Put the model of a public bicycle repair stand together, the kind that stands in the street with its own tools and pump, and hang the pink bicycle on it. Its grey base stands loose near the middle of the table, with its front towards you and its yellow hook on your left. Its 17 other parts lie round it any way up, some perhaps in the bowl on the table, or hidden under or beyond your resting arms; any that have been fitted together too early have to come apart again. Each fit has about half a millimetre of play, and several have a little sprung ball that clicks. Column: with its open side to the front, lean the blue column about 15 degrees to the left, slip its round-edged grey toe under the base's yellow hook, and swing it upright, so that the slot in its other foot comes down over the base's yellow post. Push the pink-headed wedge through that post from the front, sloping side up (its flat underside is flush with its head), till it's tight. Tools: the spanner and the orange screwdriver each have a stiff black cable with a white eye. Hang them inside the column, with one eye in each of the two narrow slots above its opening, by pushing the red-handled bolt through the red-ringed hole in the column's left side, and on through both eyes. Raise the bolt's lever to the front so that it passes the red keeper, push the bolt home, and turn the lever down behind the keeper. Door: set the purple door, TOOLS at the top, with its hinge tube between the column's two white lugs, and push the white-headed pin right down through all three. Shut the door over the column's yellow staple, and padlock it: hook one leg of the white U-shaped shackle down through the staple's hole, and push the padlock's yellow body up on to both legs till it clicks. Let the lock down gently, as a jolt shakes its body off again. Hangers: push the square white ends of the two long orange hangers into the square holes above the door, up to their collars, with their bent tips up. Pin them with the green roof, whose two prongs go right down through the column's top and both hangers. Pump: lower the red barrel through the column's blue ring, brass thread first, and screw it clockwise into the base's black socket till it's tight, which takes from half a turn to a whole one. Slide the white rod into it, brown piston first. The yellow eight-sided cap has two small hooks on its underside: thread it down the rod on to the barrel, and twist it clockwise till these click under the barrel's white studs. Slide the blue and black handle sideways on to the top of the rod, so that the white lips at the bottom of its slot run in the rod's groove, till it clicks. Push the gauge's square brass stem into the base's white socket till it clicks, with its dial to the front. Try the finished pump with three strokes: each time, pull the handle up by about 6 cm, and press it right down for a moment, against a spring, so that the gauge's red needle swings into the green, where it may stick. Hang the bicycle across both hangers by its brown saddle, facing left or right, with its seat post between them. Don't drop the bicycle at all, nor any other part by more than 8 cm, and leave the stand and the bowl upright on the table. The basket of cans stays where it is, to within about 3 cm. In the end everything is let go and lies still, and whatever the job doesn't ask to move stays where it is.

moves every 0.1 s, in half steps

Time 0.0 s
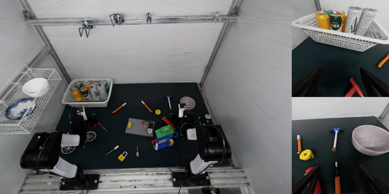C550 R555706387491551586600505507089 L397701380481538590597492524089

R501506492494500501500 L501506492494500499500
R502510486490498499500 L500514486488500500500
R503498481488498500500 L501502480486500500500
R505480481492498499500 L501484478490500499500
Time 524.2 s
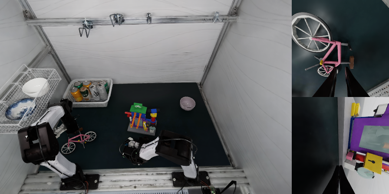C550 R499715348519544588507410544000 L384703348490599491440501580018

R495480521510500499500 L499504480487496496500
R496480517510500501500 L499504480487496496500
R498480514510502501500 L501502480487496496500
R498478514508502501500 L502502484490498497500
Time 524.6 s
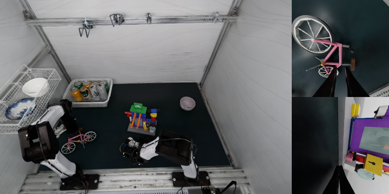C550 R499715348518544588506410544000 L383704346491599488440504580018

R498478514508502501500 L502500488494498499500
R496478515508502501500 L501500494
R496478513508502501500
R495480509508502503500
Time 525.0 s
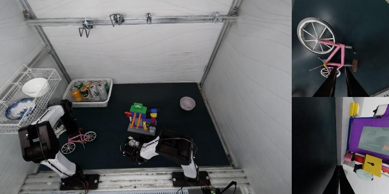C550 R499714349519543588506410542000 L384704345492599485440507579018

R495482507506502503500
R495488505
R494492503
hold
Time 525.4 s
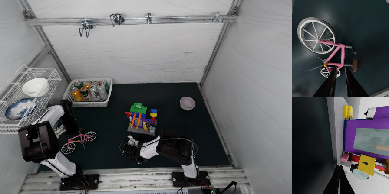C550 R498712350519541589507409540000 L384704345492599485439507579018

hold
hold
hold
hold
hold
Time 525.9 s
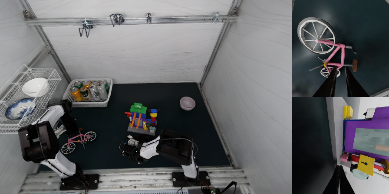C550 R498712350519541589507409540000 L384704345492599485439507579018

R496502503
R493500507500498502500
R494500515
R499502520
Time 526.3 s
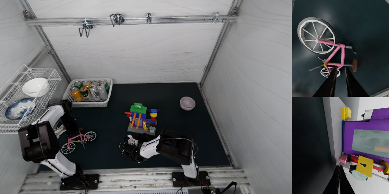C550 R498712351519540590508408540000 L384704345492599485439507579018

R501502524
R503504524
R507508519
R508510517496496499500
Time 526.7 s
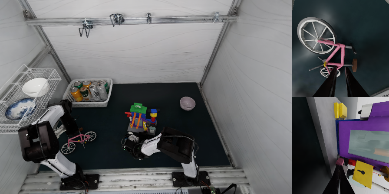C550 R499711356520539590508408538000 L384704345492599486439506579018

R506512511
R503512508496496499500
R505512505
R505510505
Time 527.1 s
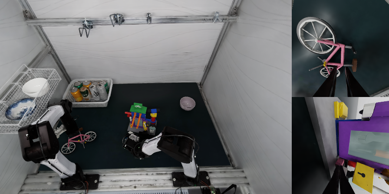C550 R499711357520539590507408538000 L384704345491599486439506579018

R507510505
R507512505
R507512505
R506510503
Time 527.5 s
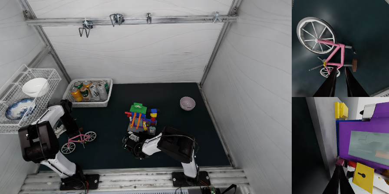C550 R499711357519539590506408538000 L384704345491599486439506579018

R506510503
R506510503
R506510503
R506508503
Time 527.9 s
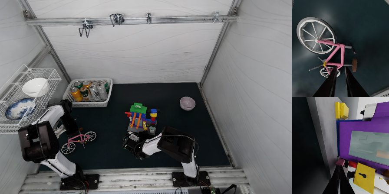C550 R499711357519539590507408539000 L383704345491599486439506579018

R506508503
R506508503
R511510492496502499500 L494498497496502503500
R516510482495504497500 L487498494493502505500
R508508469494502497500 L483498496493502507500
R498504456494498499500 L485498496491502505500
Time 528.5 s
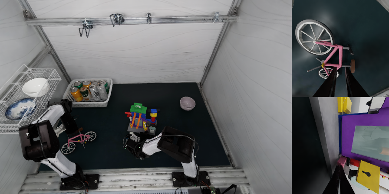C550 R501713355521541589507409540000 L382704346489598485439505579018

R478488444491488507500 L488498502497502505500
R461474437490480516500 L489498508501502504500
R465456436485470524500 L491512505
R477452437479464525500 L489524506504502501500
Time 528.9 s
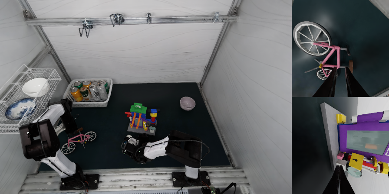C550 R497707349511544589511410543000 L381704347487598484439505579018

R488448441473458526500 L491542495500502500500
R480442446470452530500 L493556481496502499500
R475440449469442537500 L499554476492502497500
R473438449467436539500 L499544480494502499500
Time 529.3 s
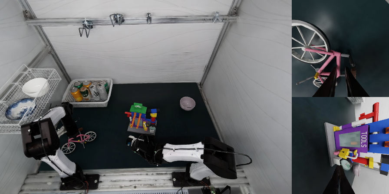C550 R497693342481553582520420556000 L380711345487598483439506579018

R472432457468432545500 L498526486
R466424458469428551500 L498518488
R469424462473426552500 L499512490
R469424462475424554500 L499508490
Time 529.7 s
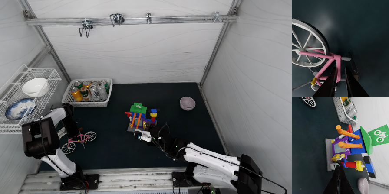C550 R499677343448550569529434569000 L380713345487598483439505579018

R475440465479428549500 L499506490
R480448468482430549500 L501506490
R482466472486440542500 L501506490
R485478476487448538500 L501502494
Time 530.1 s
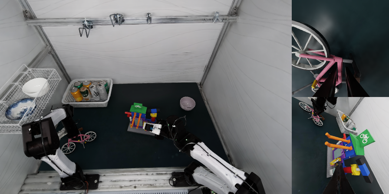C550 R502670346426541554529446579000 L380714344487598482439506579018

R482492474490458528500 L500500498498500498482
R483500478491466519500 L500498500500500500482
R479502477494472513500 L500498500500500500492
R479500479497478508500 L500498500500500500492
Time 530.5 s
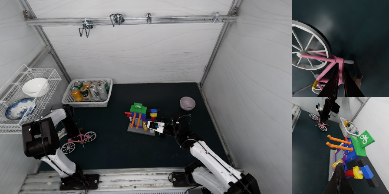C550 R502670345419536545525453584000 L380714344487598482439507579009

R479500479499482506500 L500498500500500500492
R481500482499484506500
R484502484499486504500
R486502484499488504500
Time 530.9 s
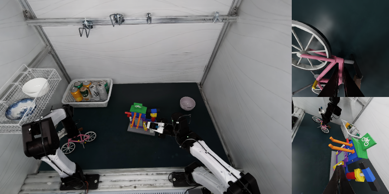C550 R501670344416535542523453585000 L380714344487598482439507579009

R488502487500490502500
R491502491500494502500
R494500497
R495502497
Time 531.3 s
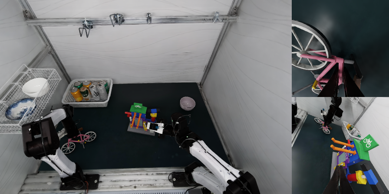C550 R500670343415534540522453586000 L380714344487598482439507579009

R498500498
hold
hold
hold
L507490495496502499492
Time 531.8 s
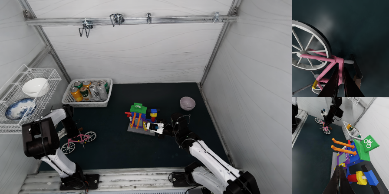C550 R500670343415534540521453586000 L380714343487598482439507579009

L516482488492506497492
L527468494494514497492
L536456501496520499492
L551450507500530498492
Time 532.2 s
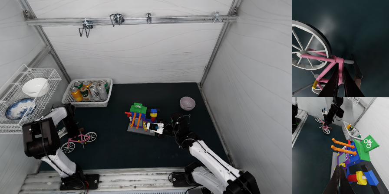C550 R500670343415534540521453586000 L383711343487597479444510582009

L560444508502534500492
L563448505502538500492
L565450503500538500492
L561454506502536500492
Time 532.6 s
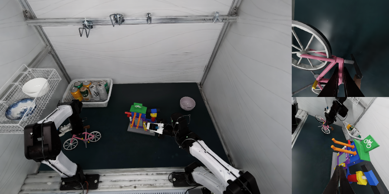C550 R500670343415534540521453586000 L393703345483597483462509592009

L558456508502534500492
L545464508504526499492
L536470509504520499492
L521480503504512499492
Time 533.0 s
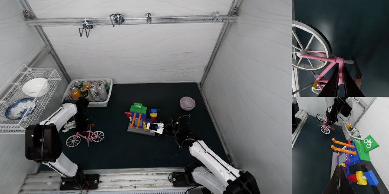C550 R500670343415534540521453586000 L399699347481597486474509596009

L512484502504508499492
L506488501
L506490501
L506490503
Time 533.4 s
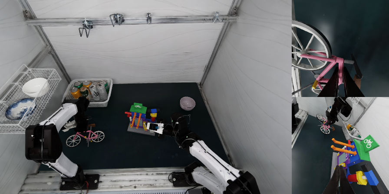C550 R500670343415534540521453586000 L400699347481597487476509597009

L506490503
L506490501
L504494501
hold
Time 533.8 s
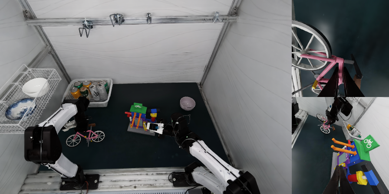C550 R500670343415534539521453586000 L401698347481598488477507597009

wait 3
L497498508505500505492
L494496515510502511492
L493492521517506518492
L494486527523508521492
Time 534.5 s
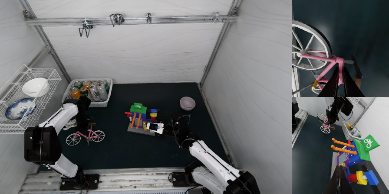C550 R500670343415534540521454586000 L401696348476597493480503598009

L498482529530510526492
L499484524530512528492
L501484524532512530492
L502480528537512531492
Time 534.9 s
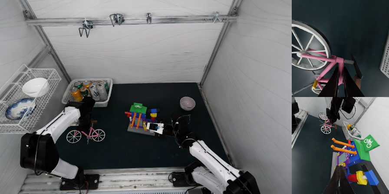C550 R500670343415534540521454586000 L403692351465593509491487599009

L504474532543512532492
L507468533547512532492
L513460535553512531492
L517454536556512529492
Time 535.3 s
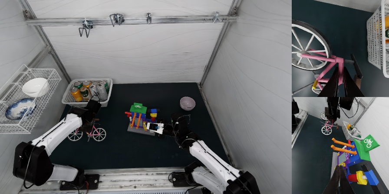C550 R500670343415534540521454586000 L407687353454583532507467594009

L527446535562512526492
L533440532566510523492
L544434526571512518492
L549430520575512514492
